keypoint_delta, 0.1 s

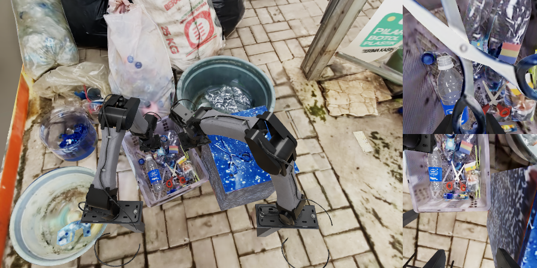R -53 862 432, -15 97 19, 92 6 39, 53. L -267 1134 547, -1 99 15, 97 -3 23, 34. Camera 908, -1 88 48, 100 2 0

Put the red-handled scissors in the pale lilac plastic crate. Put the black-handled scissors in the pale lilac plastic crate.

R538470497504500510508497502 L518514499460504480527501495
